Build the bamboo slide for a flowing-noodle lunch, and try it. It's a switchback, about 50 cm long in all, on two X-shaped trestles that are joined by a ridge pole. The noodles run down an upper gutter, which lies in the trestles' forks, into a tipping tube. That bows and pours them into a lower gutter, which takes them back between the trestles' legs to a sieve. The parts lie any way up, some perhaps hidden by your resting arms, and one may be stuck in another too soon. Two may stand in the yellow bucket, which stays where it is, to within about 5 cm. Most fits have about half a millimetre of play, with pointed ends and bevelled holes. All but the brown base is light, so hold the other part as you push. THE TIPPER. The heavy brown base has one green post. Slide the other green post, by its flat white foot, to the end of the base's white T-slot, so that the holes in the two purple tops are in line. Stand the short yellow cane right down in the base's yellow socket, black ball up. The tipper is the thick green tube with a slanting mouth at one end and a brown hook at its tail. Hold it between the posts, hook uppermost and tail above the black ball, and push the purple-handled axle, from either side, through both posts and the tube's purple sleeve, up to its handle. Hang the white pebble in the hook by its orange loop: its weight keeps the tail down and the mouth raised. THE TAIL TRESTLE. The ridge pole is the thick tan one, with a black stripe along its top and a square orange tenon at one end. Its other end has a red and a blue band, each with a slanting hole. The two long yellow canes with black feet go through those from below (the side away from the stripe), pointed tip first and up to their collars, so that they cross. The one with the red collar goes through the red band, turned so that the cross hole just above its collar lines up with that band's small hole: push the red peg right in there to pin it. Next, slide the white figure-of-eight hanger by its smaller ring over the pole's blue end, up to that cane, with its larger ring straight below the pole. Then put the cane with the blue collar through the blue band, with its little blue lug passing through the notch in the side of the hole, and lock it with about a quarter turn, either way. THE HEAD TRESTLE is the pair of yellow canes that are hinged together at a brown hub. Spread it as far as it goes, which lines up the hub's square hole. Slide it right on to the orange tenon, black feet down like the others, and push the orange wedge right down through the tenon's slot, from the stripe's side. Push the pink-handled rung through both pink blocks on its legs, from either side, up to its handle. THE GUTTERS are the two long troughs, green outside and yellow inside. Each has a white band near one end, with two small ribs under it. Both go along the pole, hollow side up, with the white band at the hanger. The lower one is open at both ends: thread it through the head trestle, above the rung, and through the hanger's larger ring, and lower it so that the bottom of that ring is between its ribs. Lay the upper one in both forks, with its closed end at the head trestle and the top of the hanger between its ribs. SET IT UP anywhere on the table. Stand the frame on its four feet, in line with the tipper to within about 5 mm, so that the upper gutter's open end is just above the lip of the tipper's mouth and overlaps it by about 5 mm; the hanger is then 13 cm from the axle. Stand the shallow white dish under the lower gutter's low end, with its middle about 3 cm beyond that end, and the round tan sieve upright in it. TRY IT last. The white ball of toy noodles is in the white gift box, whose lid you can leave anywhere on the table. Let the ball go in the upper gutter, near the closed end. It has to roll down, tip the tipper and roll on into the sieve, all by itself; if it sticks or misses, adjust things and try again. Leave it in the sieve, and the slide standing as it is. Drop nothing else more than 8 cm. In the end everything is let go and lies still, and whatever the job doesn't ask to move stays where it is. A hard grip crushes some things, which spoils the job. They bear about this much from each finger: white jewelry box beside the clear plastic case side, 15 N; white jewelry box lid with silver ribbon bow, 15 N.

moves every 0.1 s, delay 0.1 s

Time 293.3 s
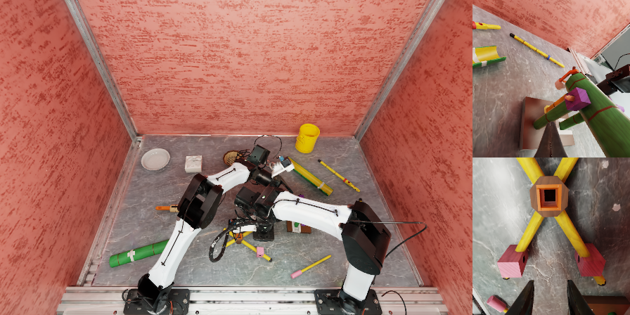C551 R524705331501600502505498600031 L554697366588531463484446417000

R538465487493511503500
R544465478490512503500
R547466471488513502500
R549469465487514501504
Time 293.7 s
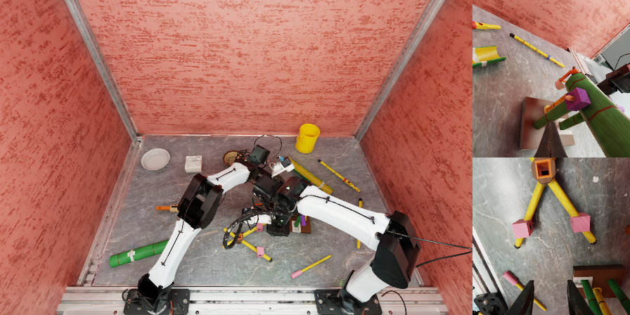C551 R534691329493600501516501599031 L554697366588531463484446417000

R548471462486515501500
R546478463487516501500
R542484467487517501500
R537494476489518501500
